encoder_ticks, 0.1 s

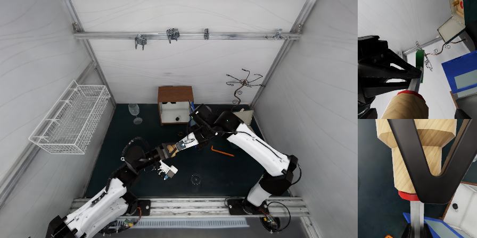R joints 51 97 112 -76 -8 -71, 224 12 293, 20 47 -86, 78 46 43, 12. L joints -35 43 26 18 28 116, 203 71 288, 46 -89 2, 40 19 -90, 80. Camera -130 65 883, 64 -1 -77, -1 -100 1
2628,3146,3321,1179,1952,1237,12,1648,2535,2344,2249,2361,3365,80

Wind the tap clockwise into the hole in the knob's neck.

2601,3142,3315,1159,2003,1235,0,1644,2531,2344,2233,2347,3358,79
